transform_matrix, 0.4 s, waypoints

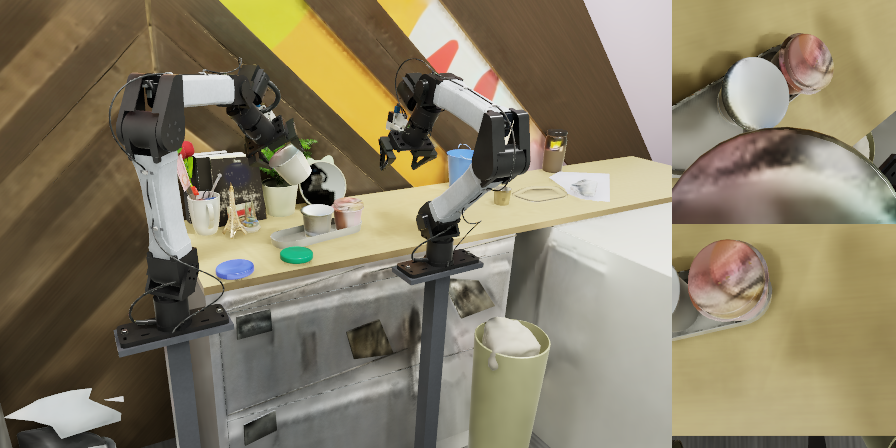R 176 -302 207, 52 6 -85, -3 -100 -8, 91. L 246 -23 246, 26 -65 -71, -45 -73 51, 87. Camera -939 439 555, 83 -42 -36, -45 -89 0
right matrix: 0.855 -0.029 0.517 0.176 -0.068 -0.996 0.057 -0.302 0.514 -0.083 -0.854 0.207; gripper: 0.091
left matrix: 0.853 -0.451 0.263 0.246 -0.187 -0.733 -0.654 -0.023 0.487 0.509 -0.710 0.246; gripper: 0.087

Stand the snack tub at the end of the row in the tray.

right matrix: 0.881 -0.034 0.471 0.173 -0.028 -0.999 -0.020 -0.314 0.472 0.005 -0.882 0.194; gripper: 0.092
left matrix: 0.644 -0.732 0.222 0.249 -0.649 -0.676 -0.349 0.004 0.405 0.081 -0.911 0.173; gripper: 0.070
